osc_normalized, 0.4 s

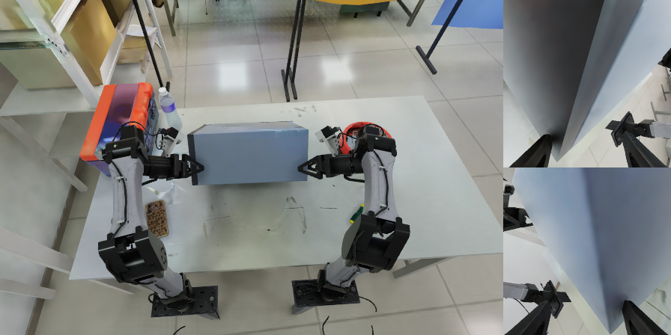R 320 -178 275, 29 82 -49, 47 -57 -67, 68. L 332 168 283, 26 -74 -61, -36 -67 65, 68. Camera -106 10 956, 54 -2 -84, -6 -100 -1

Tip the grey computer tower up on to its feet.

[0.411, 0.066, 0.194, -0.099, -0.107, -0.052, -0.45, 0.403, -0.063, 0.201, 0.104, -0.229, 0.061, -0.44]
